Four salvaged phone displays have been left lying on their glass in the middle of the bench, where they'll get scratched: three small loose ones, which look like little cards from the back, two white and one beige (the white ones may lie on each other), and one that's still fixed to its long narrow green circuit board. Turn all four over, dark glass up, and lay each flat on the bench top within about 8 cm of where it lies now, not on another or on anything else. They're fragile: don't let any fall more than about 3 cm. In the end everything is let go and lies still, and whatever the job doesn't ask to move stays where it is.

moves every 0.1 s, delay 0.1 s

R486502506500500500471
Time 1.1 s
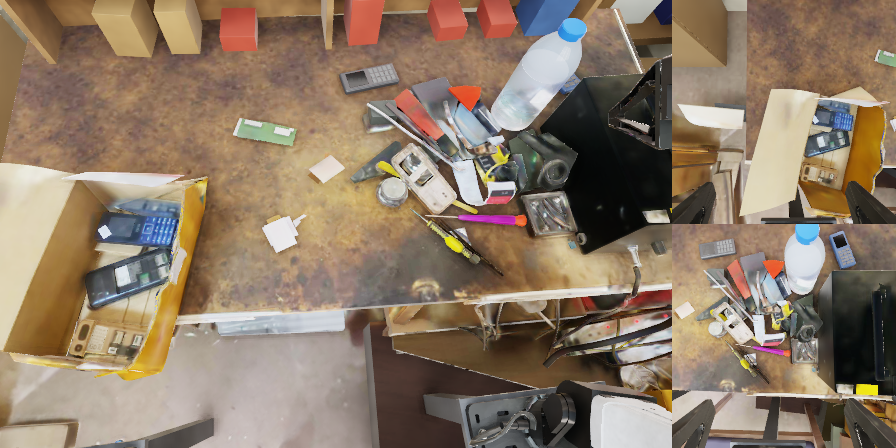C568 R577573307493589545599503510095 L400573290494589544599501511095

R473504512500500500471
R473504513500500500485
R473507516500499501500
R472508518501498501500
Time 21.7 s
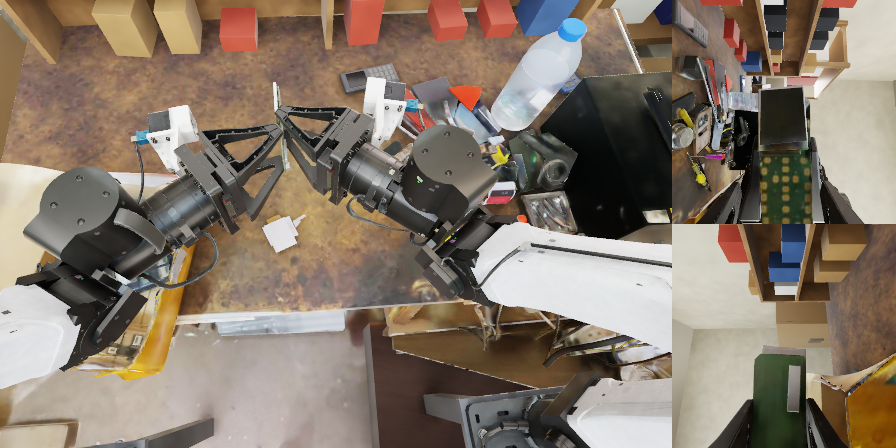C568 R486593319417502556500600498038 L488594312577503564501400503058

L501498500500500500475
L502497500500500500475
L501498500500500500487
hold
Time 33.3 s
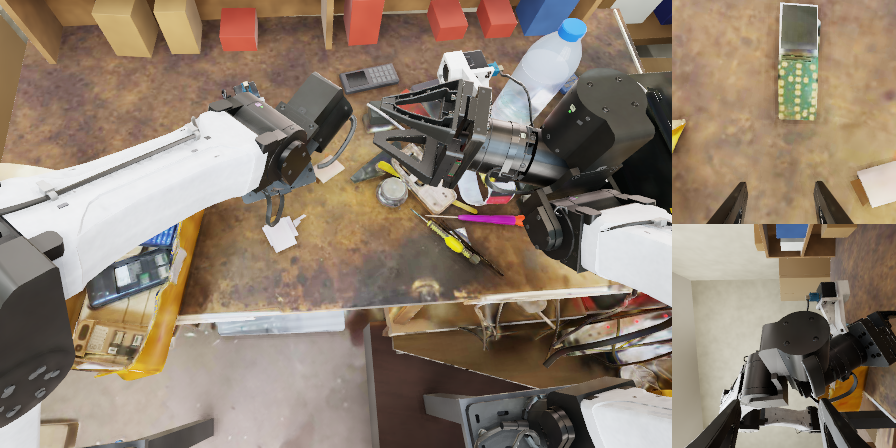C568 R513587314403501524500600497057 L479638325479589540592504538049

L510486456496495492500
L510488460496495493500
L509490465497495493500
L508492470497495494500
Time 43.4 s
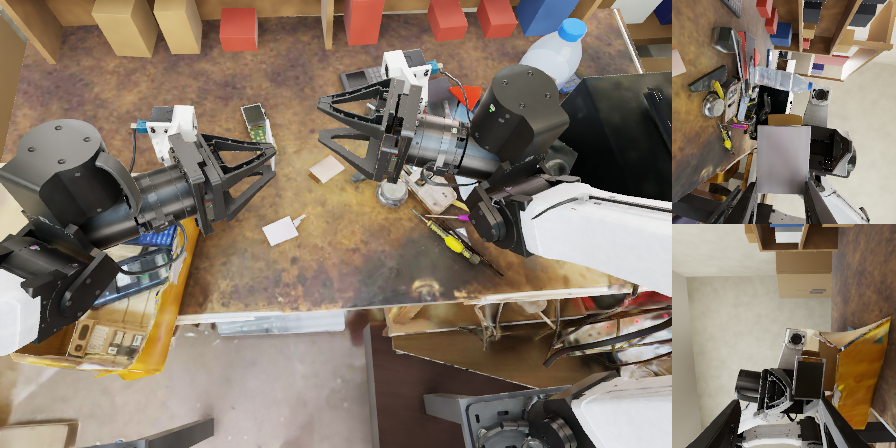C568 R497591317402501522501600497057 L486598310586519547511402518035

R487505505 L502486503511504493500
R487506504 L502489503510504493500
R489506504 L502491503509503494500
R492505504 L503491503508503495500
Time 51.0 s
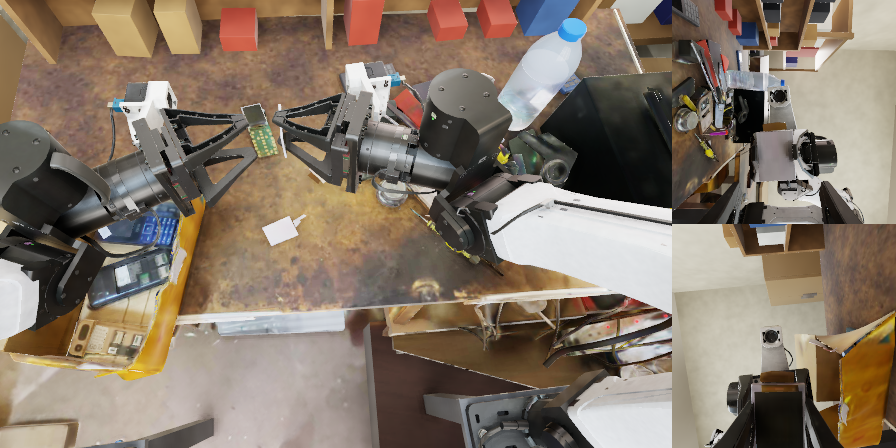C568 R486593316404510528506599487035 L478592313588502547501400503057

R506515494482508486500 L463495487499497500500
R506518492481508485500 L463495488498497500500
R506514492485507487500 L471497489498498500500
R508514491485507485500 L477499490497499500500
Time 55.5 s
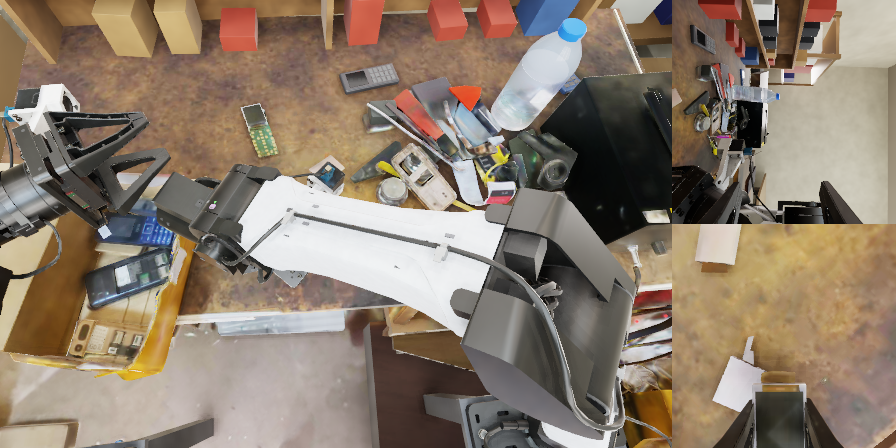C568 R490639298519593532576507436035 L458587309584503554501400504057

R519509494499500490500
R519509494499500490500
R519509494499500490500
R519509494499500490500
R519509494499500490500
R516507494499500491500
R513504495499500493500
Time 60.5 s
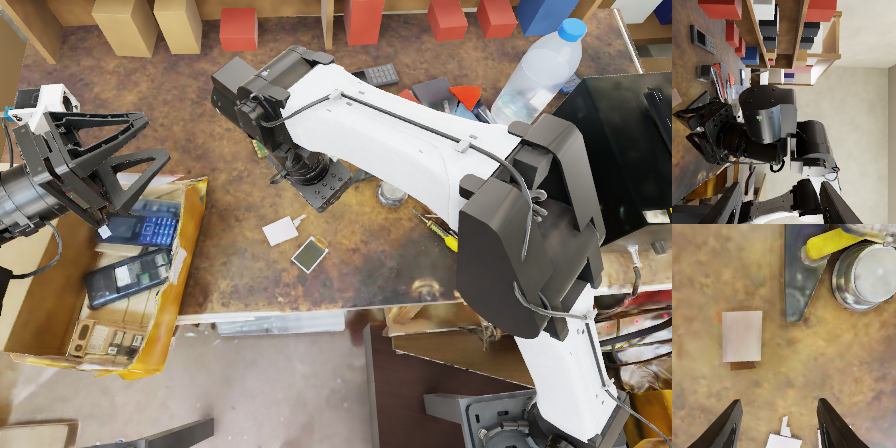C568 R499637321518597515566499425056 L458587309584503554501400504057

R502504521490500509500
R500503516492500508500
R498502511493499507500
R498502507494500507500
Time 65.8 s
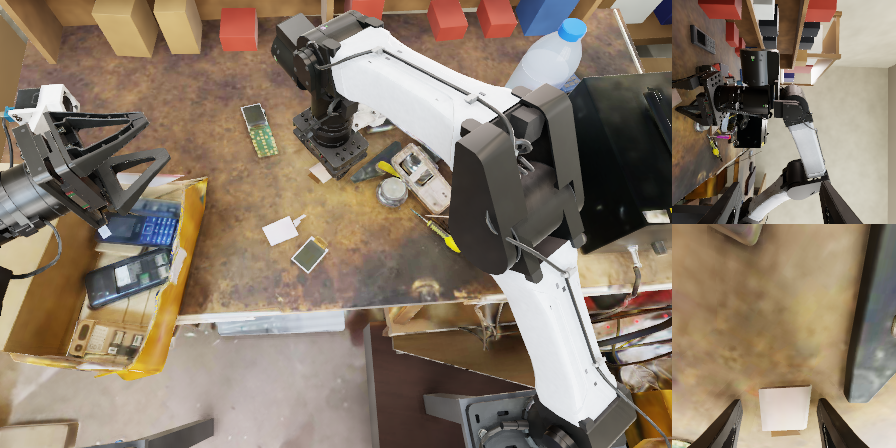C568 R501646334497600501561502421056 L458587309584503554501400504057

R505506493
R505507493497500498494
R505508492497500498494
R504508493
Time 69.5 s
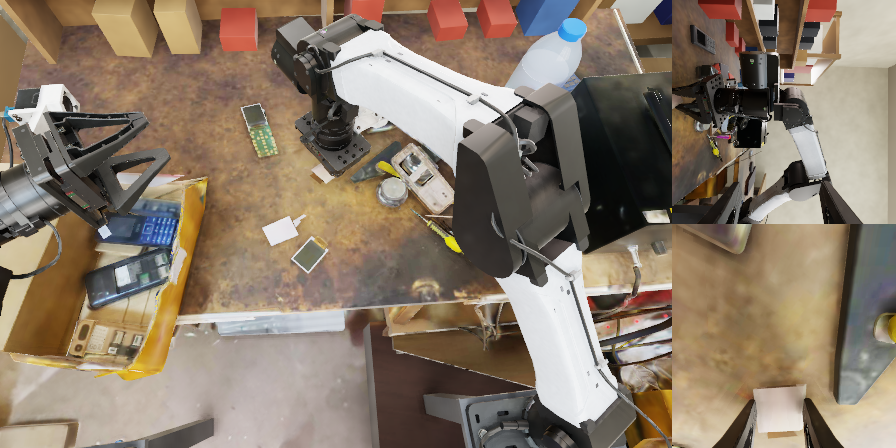C568 R502646333503600504561501421035 L458587309584503554501400504057

R501500500519501477500
R505500501519502476500
R508501502518503476500
R509502502518504476500
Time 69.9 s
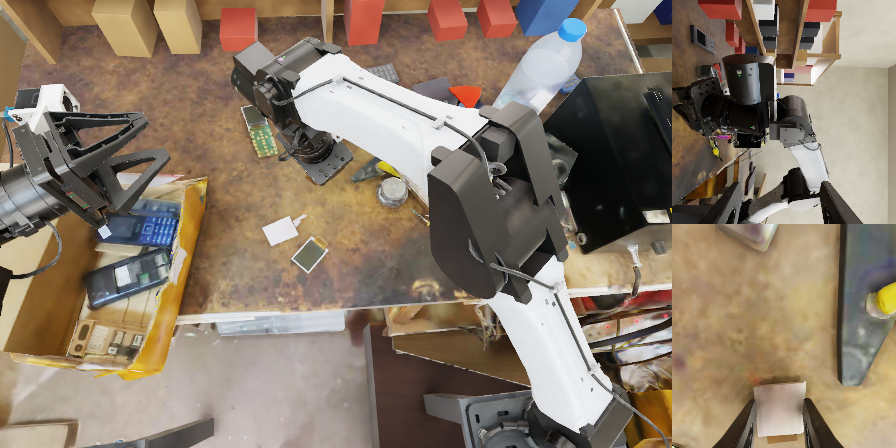C568 R500645333521596521563503423035 L458587309584503554501400504057

R509501502514504481495
R509500501510503487495
R509498501506503492495
R508496499503502494508
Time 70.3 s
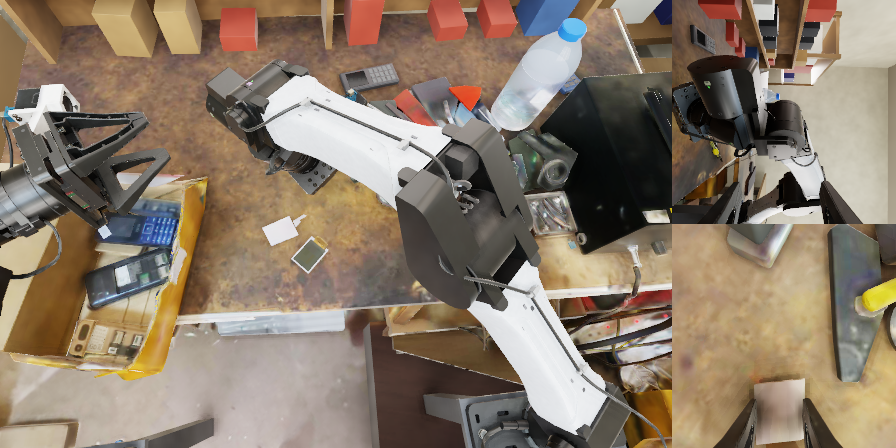C568 R500646334534589531563503422034 L458587309584503554501400504057

R507489498502502497500
R506481497502502500500
R505471496503502508500
R504461495503502516500
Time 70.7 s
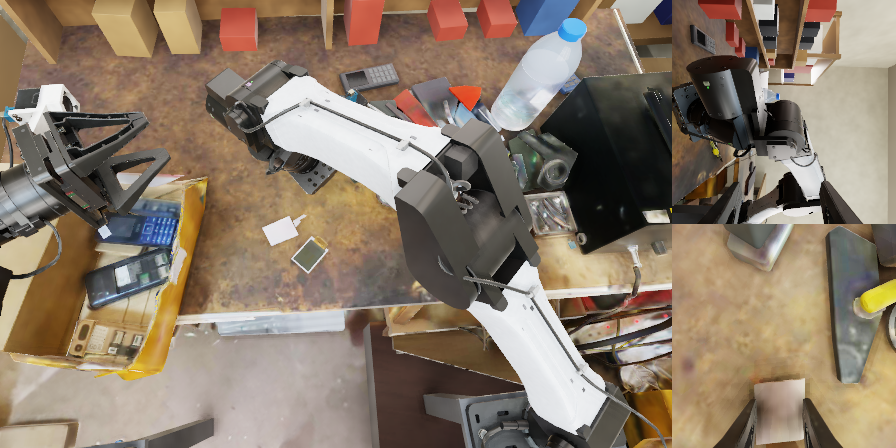C568 R501645334534588531562504422034 L458587309584503554501400504057

R501451495504502523500
R494444500507501529500
R490448499508499531500
R488455496507497530500
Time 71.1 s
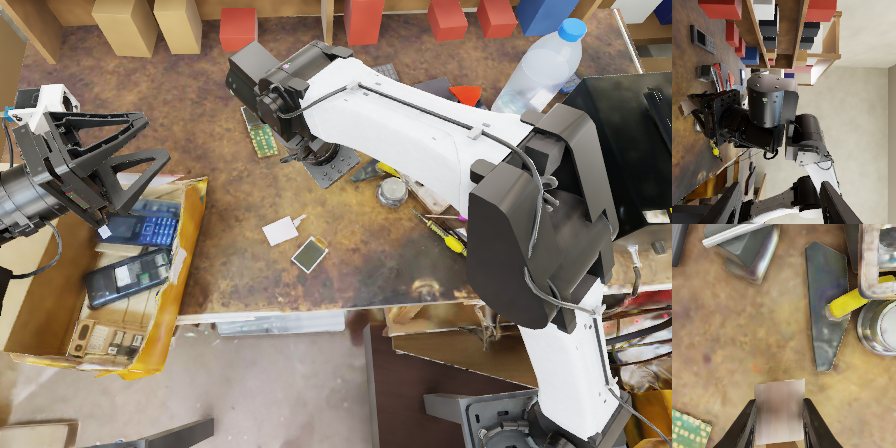C568 R503635331518593532558517420034 L458587309584503554501400504057

R486460495507495530500
R484461496508494530500
R484460496509493530500
R483458496510492531500
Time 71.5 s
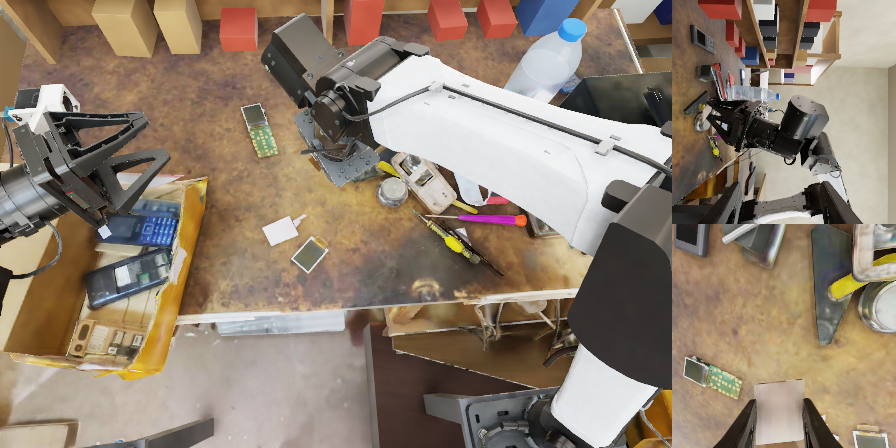C568 R502626328492593536553534422034 L458587309584503554501400504057

R482457496512491531500
R482458495513490530500
R481457495514489530500
R480457496515489530500
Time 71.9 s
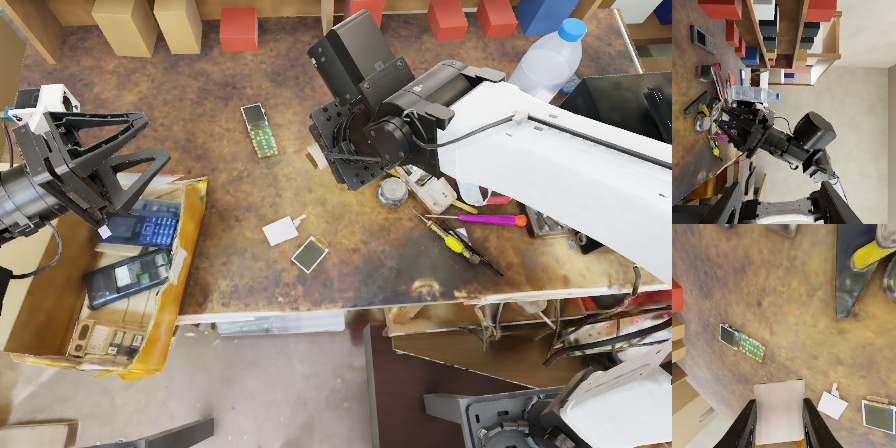C568 R500619325467585540546552428034 L458587309584503554501400504057

R481456496516488529500
R481456496518487529500
R481455495519486529500
R481455495520486528500
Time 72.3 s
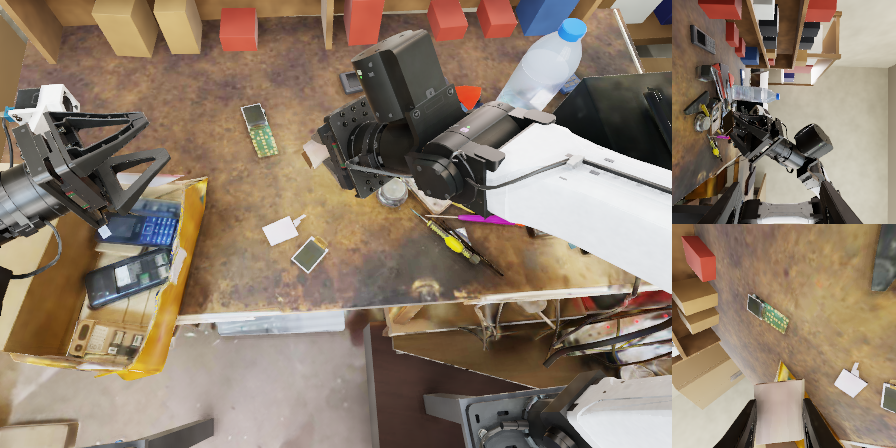C568 R497614323444571544538568437034 L458587309584503554501400504057

R481453495522485528500
R481452494524485527500
R482452494525484526500 L514502501500502500500
R483451493526484526500 L528503502500505500500
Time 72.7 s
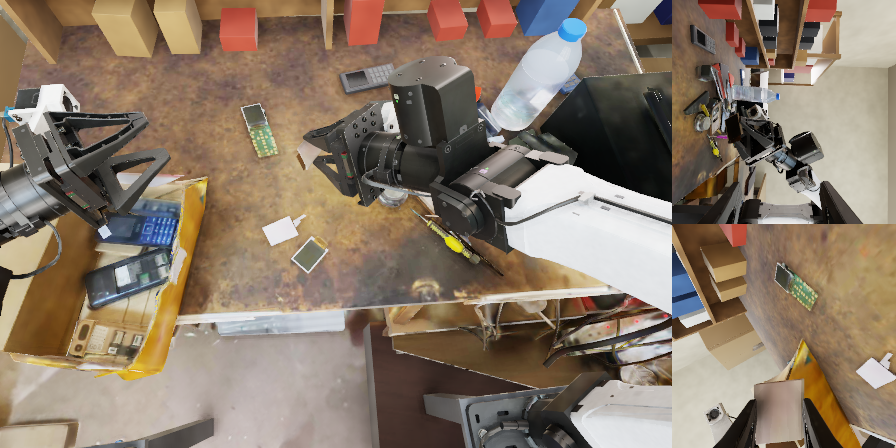C568 R494610320426552544528582450034 L458587309584503554501400504057

R484451494527484524500 L540507504500506500500
R486455493525485522500 L540508508501505500500
R488460494523487518500 L534504511502503499500
R492470495518491513500 L519498511504500499500
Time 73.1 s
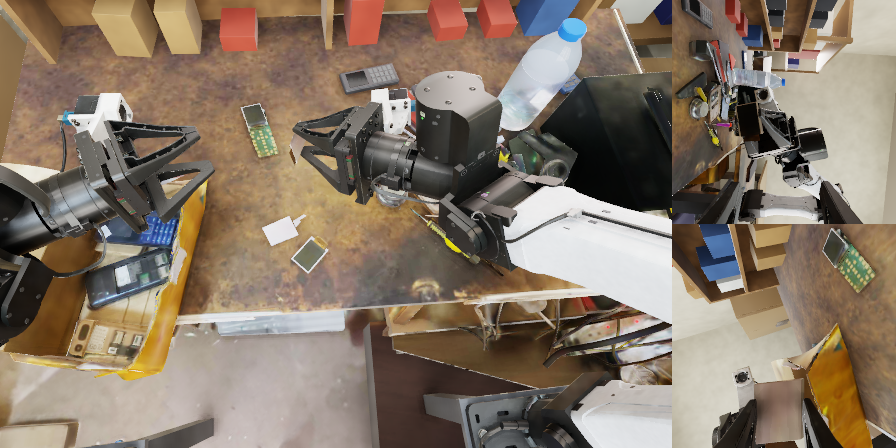C568 R491602319413529541516593468034 L471591308589505546502400507057

R493475494516492511500 L515496510504499499500
R495477494515492510500 L514497509504499499500
R496480494515492510500 L517499508503501499500
R497482494514493509500 L516500508
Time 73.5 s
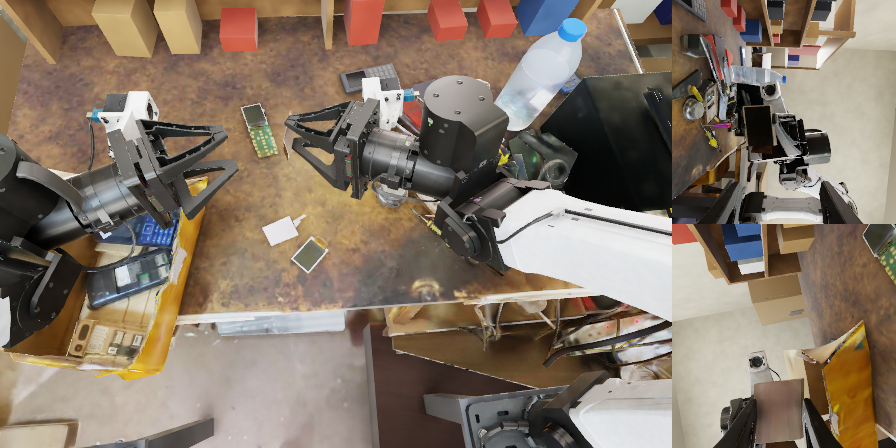C568 R488599319409517537510597479034 L476592309590504544502400505057

R498483494512494507500 L510498507
R498482494511495507500 L509497507
R498483494511495506500 L508497507
R498485494511495506500 L510499507502500499500
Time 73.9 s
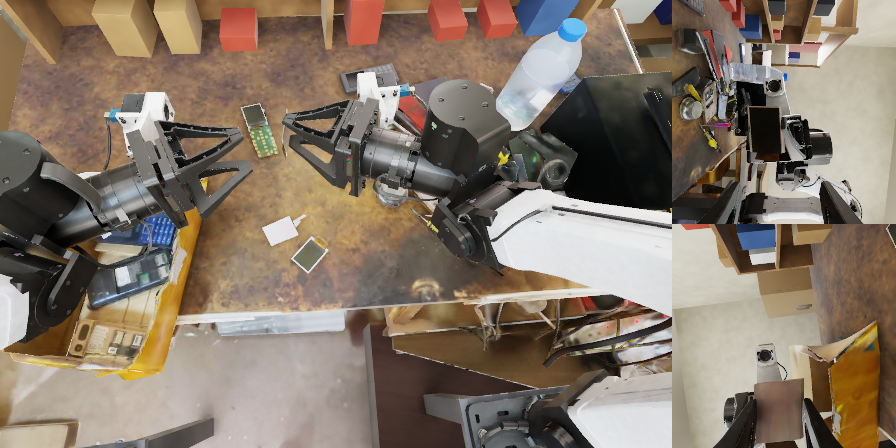C568 R488597318407511534506599485034 L479593309590504543502400505057

R499487494511495506500 L510499506
R498486494511495506500 L507498506
R497485494510496506500 L504497505
R498485493509496505500 L502496506
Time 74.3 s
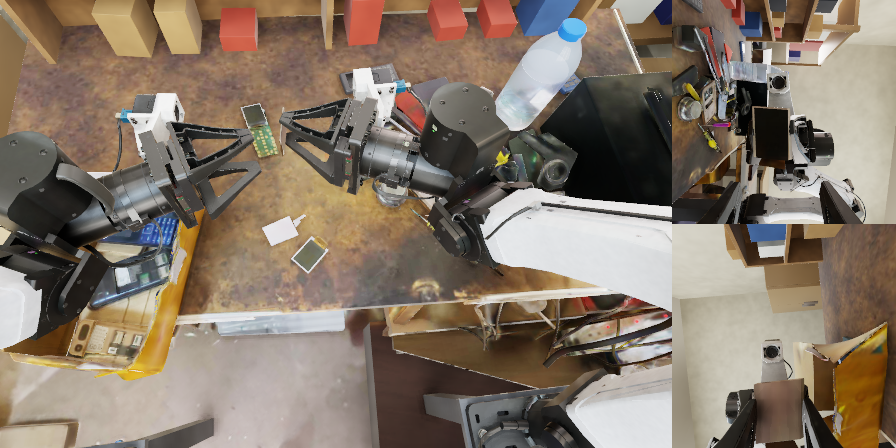C568 R487596318405506531503599490034 L481594310590504543502400505057

R499486494508497504500 L503497505
R499487494507498503500 L503497505
R500488495506498503500 L502497505
R500489495506498503500 L503497505
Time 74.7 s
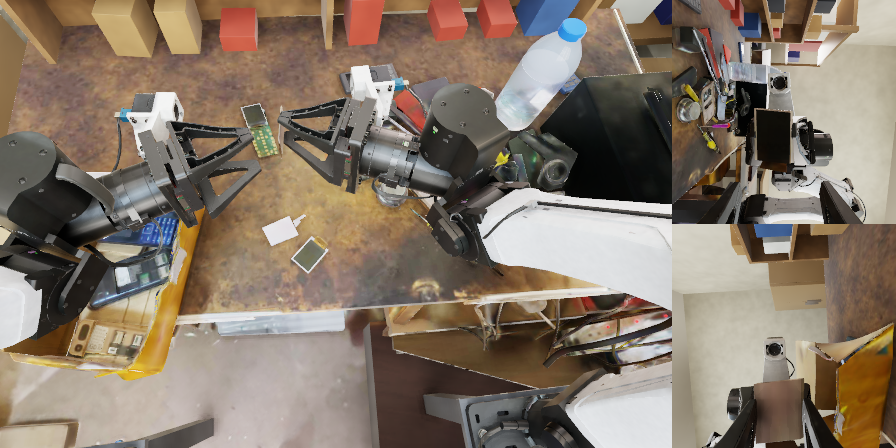C568 R486595318405504530502600493034 L481594310590504543502400504057

R500489495506498503500 L503497505
R500489495506499503500 L503497505
R500490495506499503500 L503497505
R500490496505499502500 L502498505
R500491495505499502500 L502498504
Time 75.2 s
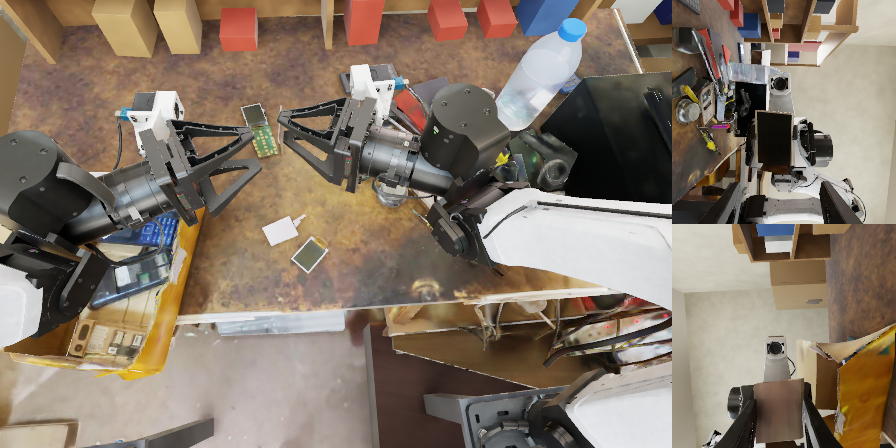C568 R486595318405504530502600493034 L482594310590503543502400504057

R500491495505499502500 L501499502
R500491495505499502500 L501499501
R500491496505499502500
R500491496505499502500
R500491496505499502500
R500491495505499502500
R500491496505499502500
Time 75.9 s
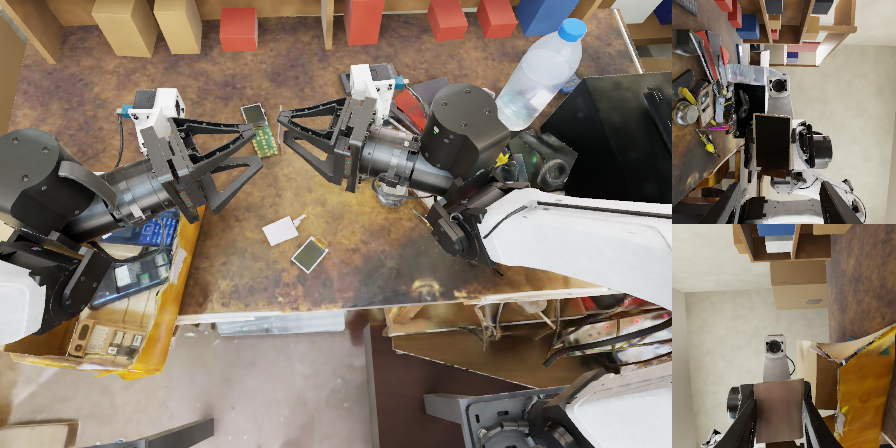C568 R486595318405504530502600494034 L482593311590503543502400503057

R500492496504499502500
R500492495504499502500
R500492495504499502500
R500492496504499502500
R500492496504499502500
R500492496504499502500
R500492496504499502500
R500492495504499502500
R500493496503499502500
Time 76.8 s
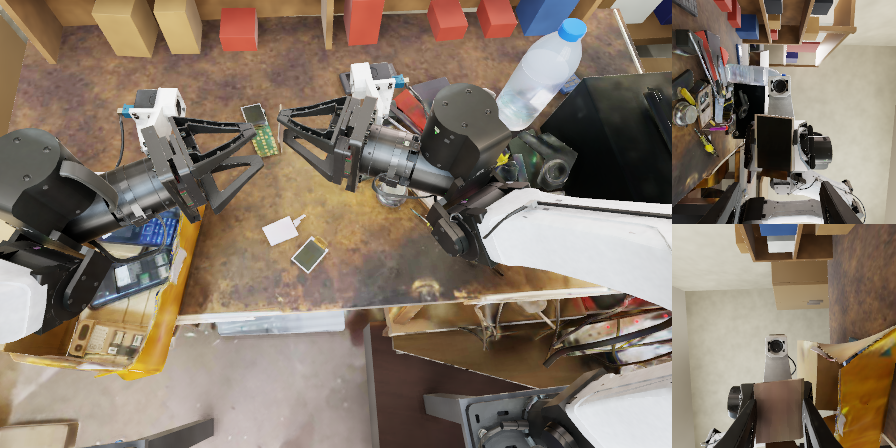C568 R486594318405503530501600495034 L482593311590502544501400503057

R500494496
R500495496
R500495496
R500496496
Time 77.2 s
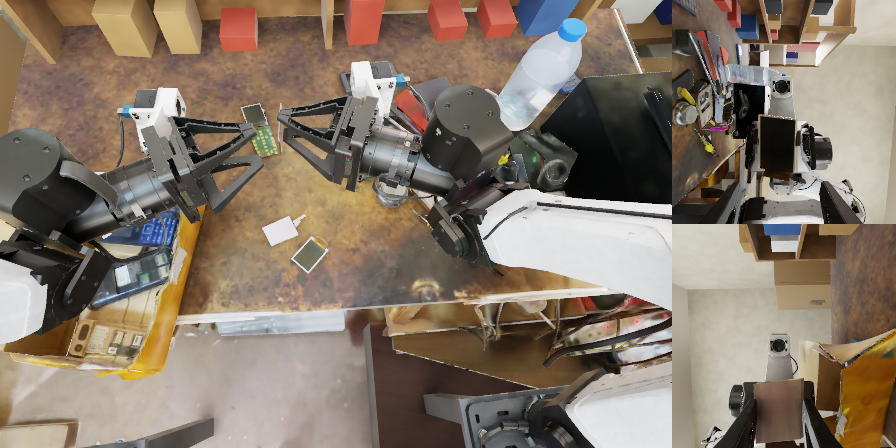C568 R486594318405502530501600497034 L482593311590502544501400503057

R500496497
R500497497 L502501502
R500498498 L504502504
R500499498 L509502505
L510501504
L509500503
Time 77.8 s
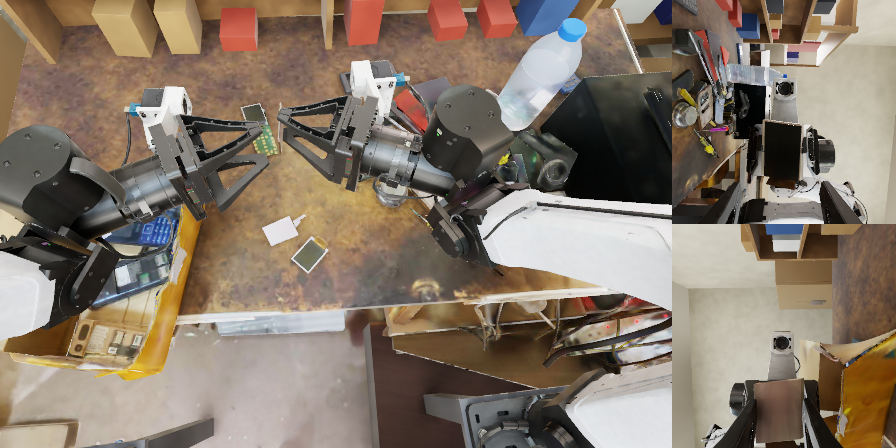C568 R486593317404501529500600497034 L484594312590503543501400504057

L507500502
L506500502
L507499502
L506499502
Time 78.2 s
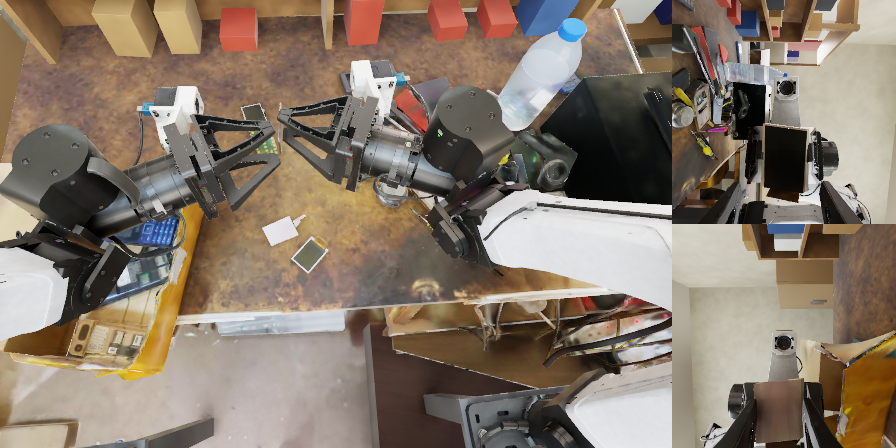C568 R486593317404500529500600498034 L487594312590503543501400503057

L505499502
L505501502
L503501501
hold
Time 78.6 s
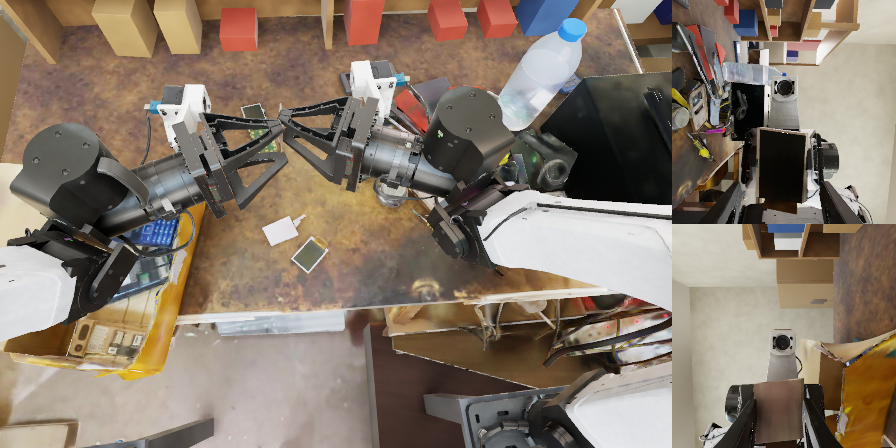C568 R486593317404500529500600498034 L489594312590503543501400503057

hold
hold
L499500501500500500473
L499500500500500500473
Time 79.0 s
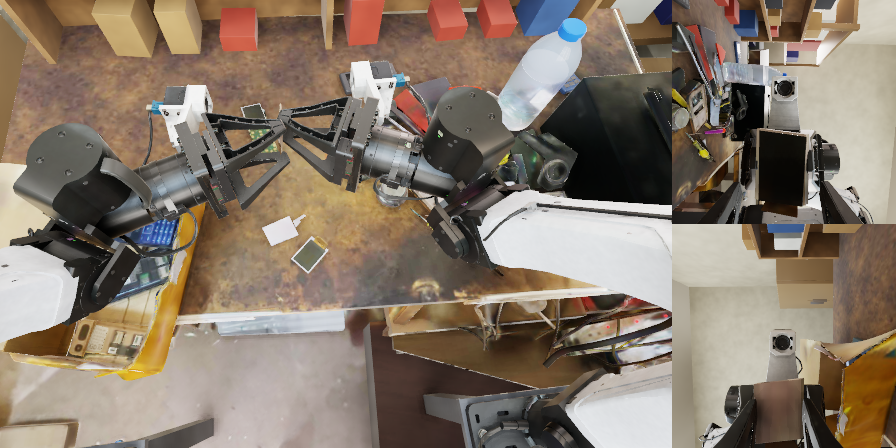C568 R486593317404500529500600498034 L490594313590503543501400503051

L499500500500500500486
hold
hold
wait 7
R500500500500500500524
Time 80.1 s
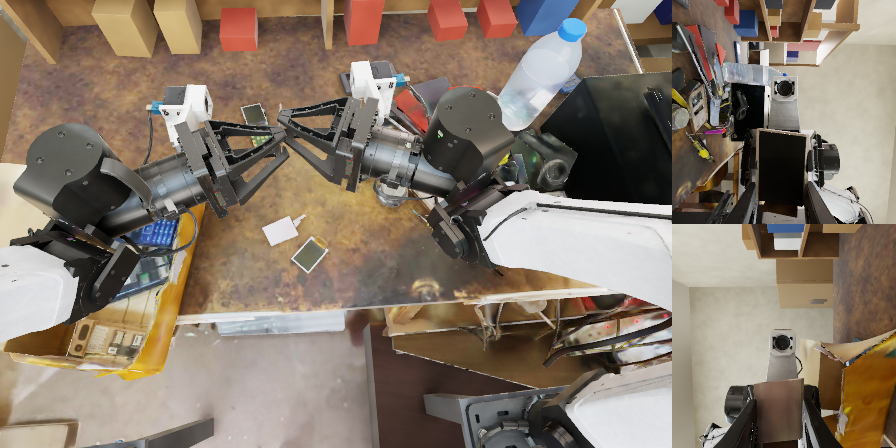C568 R486593317404500529500600498034 L490594313590503543501400503034

R500500500500500500524
R500500500500500500514
hold
hold
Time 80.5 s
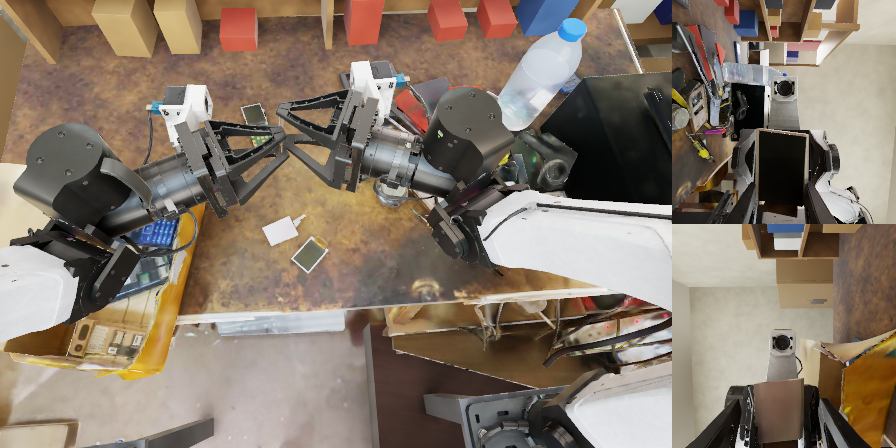C568 R486593317404500529500600498058 L490594313590503543501400503034

hold
R503500501 L498501500500499502500
R507500501 L497502500501499504500
R517499501 L495504501503497509500
R527496501 L495503502505496514500
R536489499 L495502504507495518500
R541479495503497502500 L497503507507495519500
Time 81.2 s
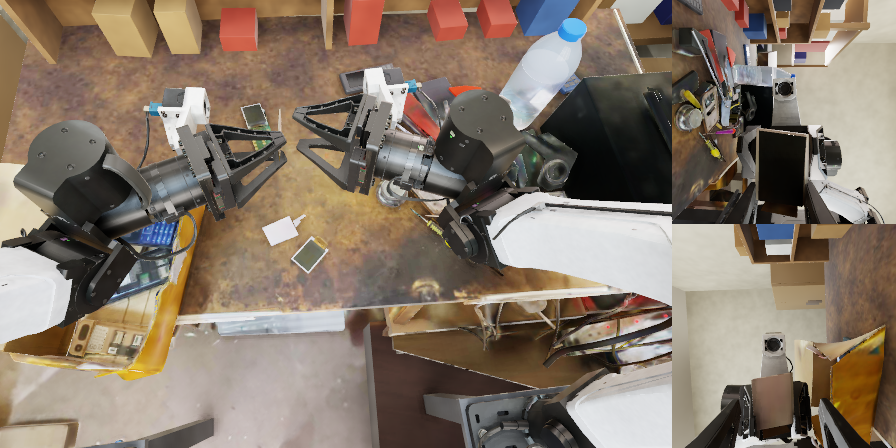C568 R492597318405503530501600495058 L489596313589509545509400502034

R541475492504495502500 L497507507506496519500
R540477489503494501500 L499513507505497521500
R539482486500493500500 L501515506505498523500
R530487485499493500500 L501511505505499520500
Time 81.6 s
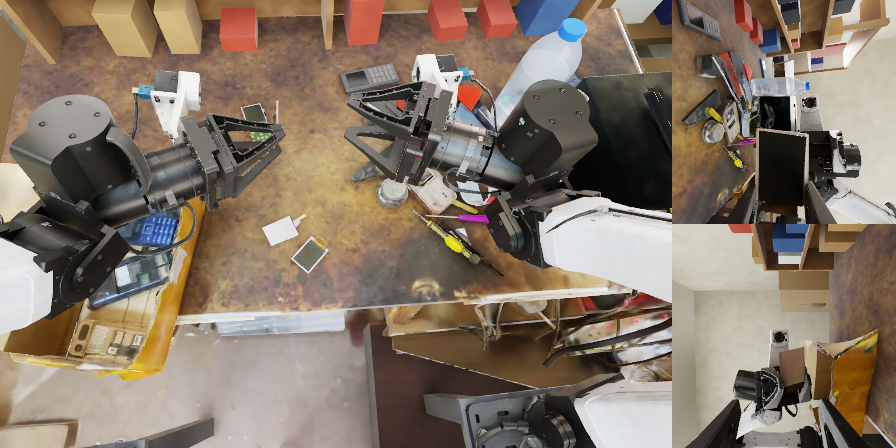C568 R507591319405500530499600498058 L488597316585521549526403497034

R525488485499493500500 L501512506506500522500
R521490485499493500500 L502516507506500525500
R515492488499495499500 L504519509507502527500
R508493490499496499500 L505524510506503529500
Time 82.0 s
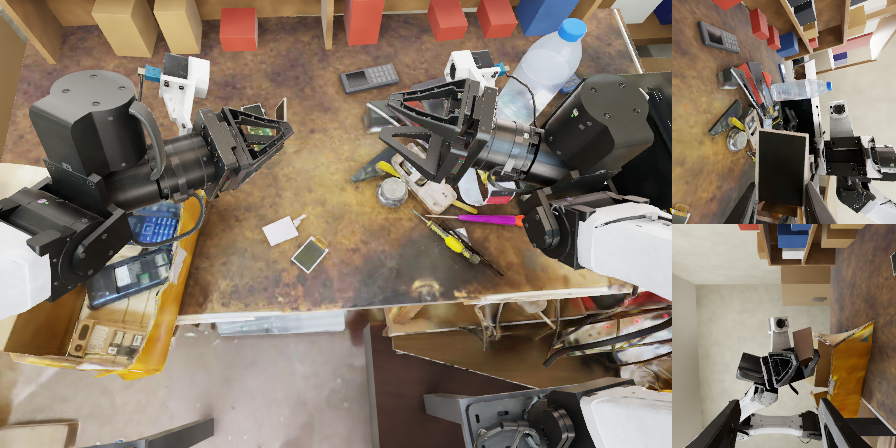C568 R516588316404499526499600498058 L489598318580533551543410490034

R501495492499497500500 L504533511504504530500
R500496495 L503537510503505531500
R501495496 L503537508503507531500
R501495497 L503536507503508531500
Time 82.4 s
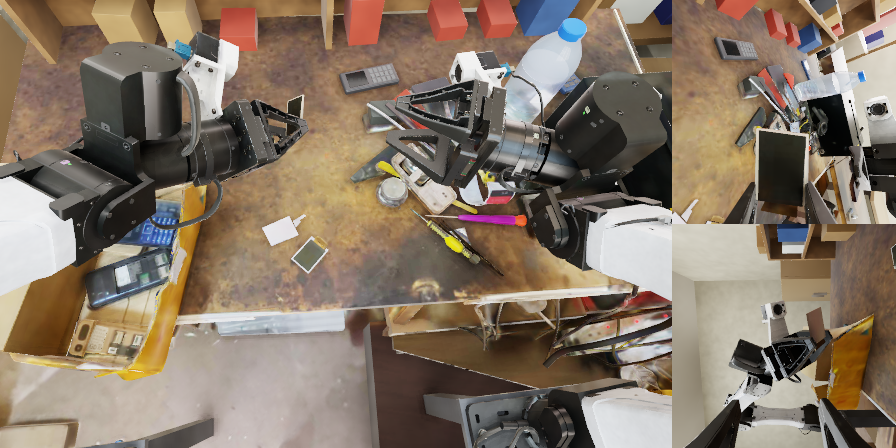C568 R517588315403500524499600497058 L492604323571549551564425482034

R501495497 L503535506502509530500
R501495497 L503536505502510530500
R501495497 L501537504501511530500
R501495498 L500538503501512529500
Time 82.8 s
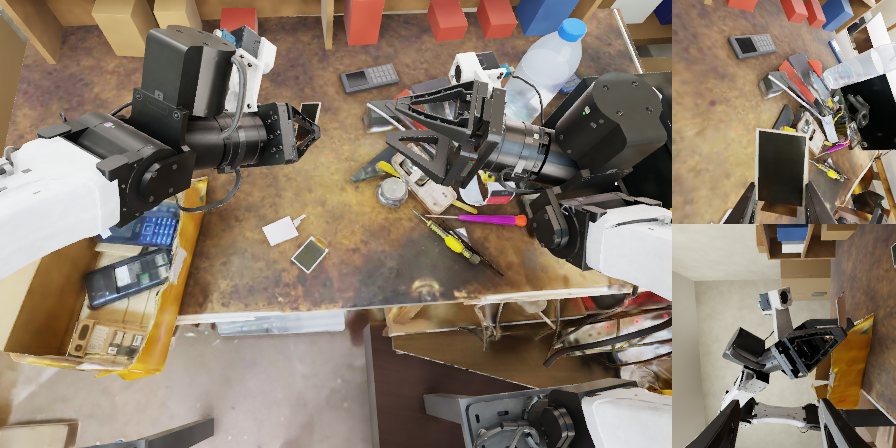C568 R517588315403500524499600497058 L495611327561563547579444473034

R501495498 L499539502500513529500
R501495498 L499539501500514529500
R501495498 L499539500500515528500
R501495498 L498539498499515528500
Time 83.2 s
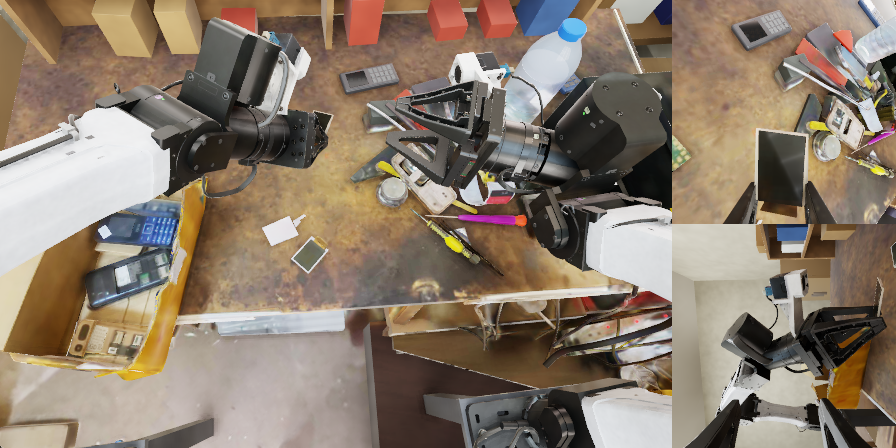C568 R517588315403500524499600497058 L497620330550576543586465462034

R501495498 L496541496498516527500
R501496498 L495539496498516526500
R501497499 L493531494498512521500
L493527493497511518500
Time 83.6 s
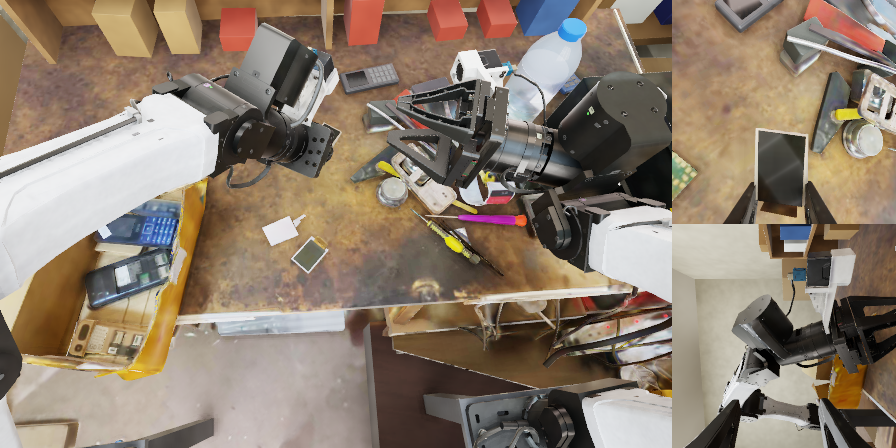C568 R517586314403499523499600498058 L499630332538585537585484450034

L493524492497510516500
L495522494497510515500
L495523493497509514500
L495519492497507511500
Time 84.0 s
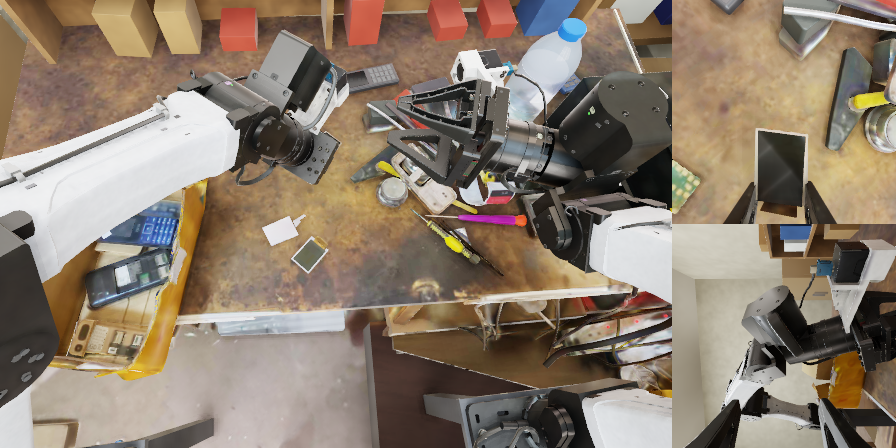C568 R517586314403499523499600498058 L498635332531589534582494443034

L495517492497505509500
L495515493497503507500
L496516494497503506500
L497515494497502505500
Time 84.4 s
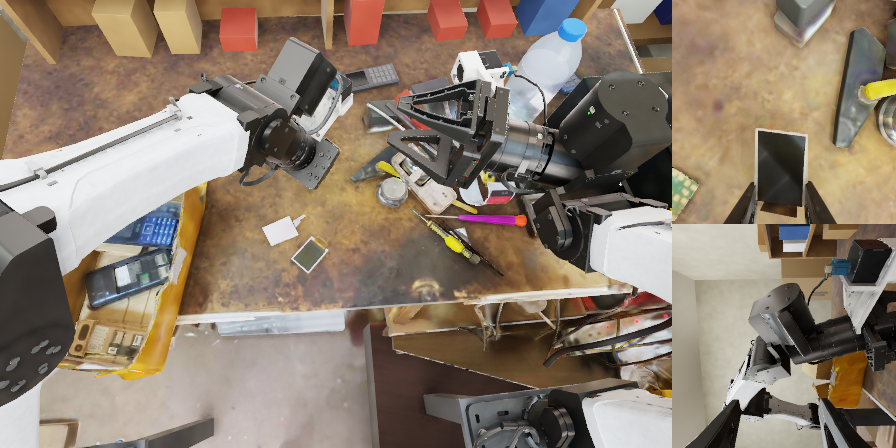C568 R517587314403500524499600497058 L498638332527590533580498439034

L497514494498502505500
L497513494498501504500
L498512494498501504500
L498512494498501504500
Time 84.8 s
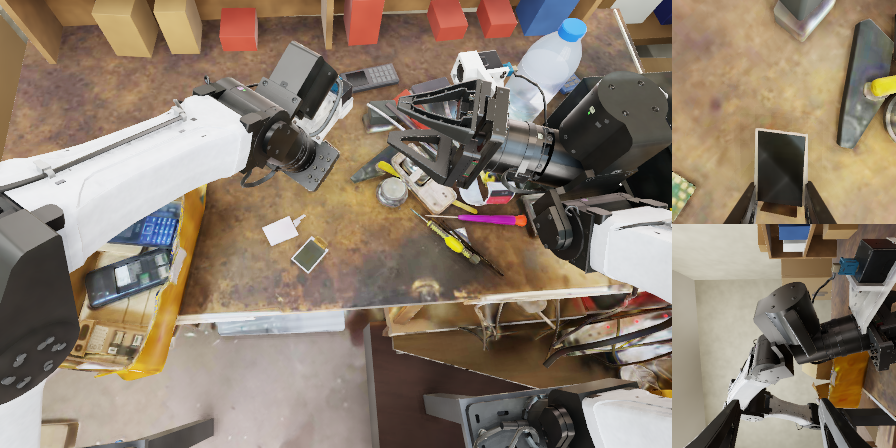C568 R517587314403500524499600497058 L498639332526591533579499439034

L497512494497501504500
L497512494497501504500
L497512494497501504500
L497511494497501503500
L497510494498501503500
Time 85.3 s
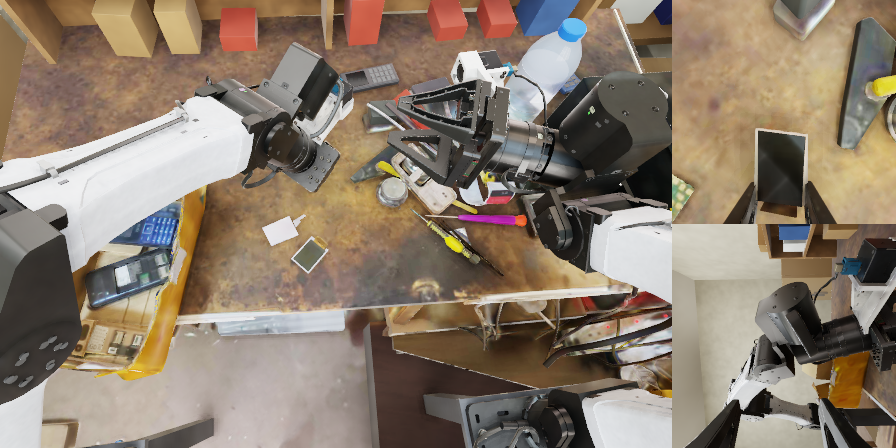C568 R517587314403500524499600497058 L498640332526591533579499439034

L497510494498501503500
L497510494498501503500
L497510493497501504500
L496510493497501504500
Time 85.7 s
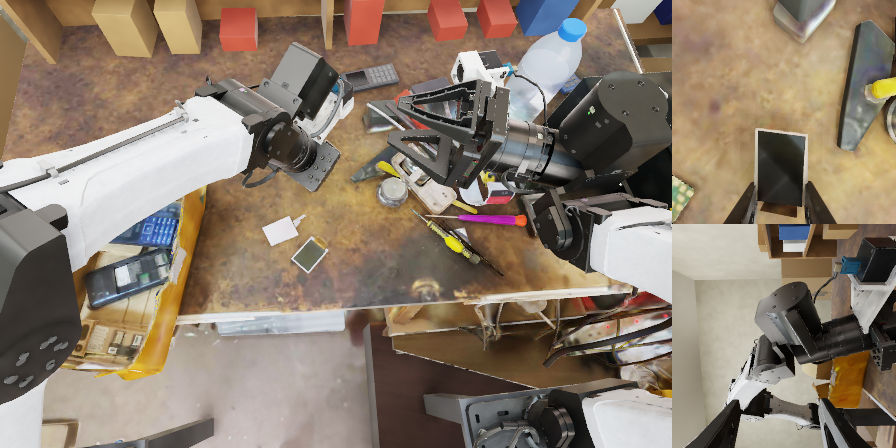C568 R517587314403500524499600497058 L498640332526591533579499439034

L496510493497501504500
L496510493497501503500
L496510493497501503500
L497510493497501503500
L496510493497501503500
L497510493497501503500
L497510493497501503500
L497510493497501503500
L497510493497501503500
L497510493497501503500
L496510493497501503500
L496508494497501503500
L497505496
L498502498
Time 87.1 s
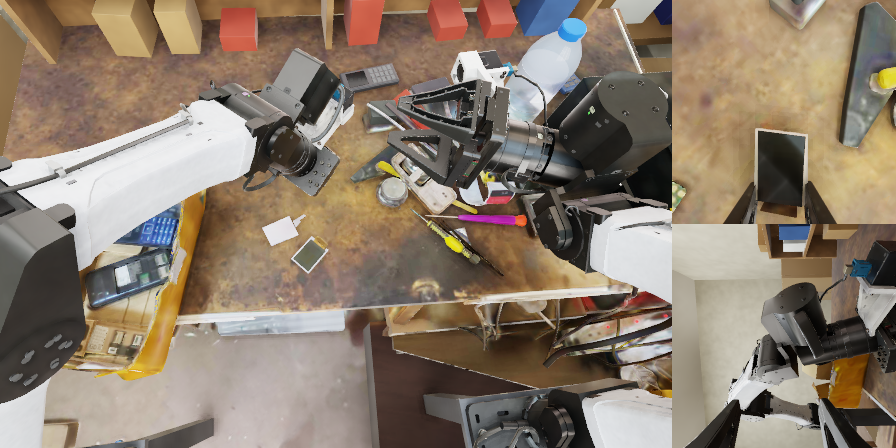C568 R517587314403500524499600497058 L497642331525592531578500438034

hold
hold
hold
hold
